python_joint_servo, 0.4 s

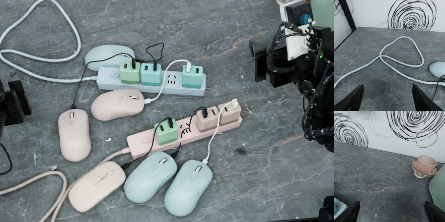R joints 4 69 15 37 -6 -8, 348 -258 151, 94 19 -28, 22 -97 10, 91. L joints -20 64 10 31 -24 -10, 313 263 122, 93 9 -35, 10 -99 1, 76. Camera -119 -12 724, 50 -4 -87, -9 -100 0
right.servo_j([0.074, 1.207, 0.268, 0.652, -0.110, -0.133])
right.gripper.move(0.091)
left.servo_j([-0.347, 1.117, 0.182, 0.536, -0.412, -0.181])
left.gripper.move(0.076)

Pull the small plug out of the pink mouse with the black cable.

right.servo_j([0.307, 1.148, 0.348, 0.493, -0.041, -0.250])
right.gripper.move(0.049)
left.servo_j([-0.598, 1.063, 0.291, 0.102, -0.559, -0.436])
left.gripper.move(0.075)
